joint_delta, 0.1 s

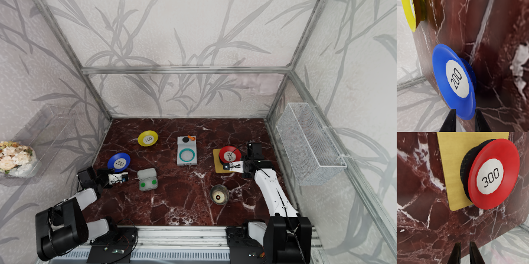R joints 0 70 48 -40 0 -90, 297 -310 122, 48 -1 -88, 88 -1 48, 12. L joints 27 73 19 12 20 108, 298 392 54, 77 1 -64, -64 0 -77, 19. Camera -107 -85 905, 63 1 -78, 1 -100 -1

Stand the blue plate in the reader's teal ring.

R500500500500500500499 L501509489513500499499
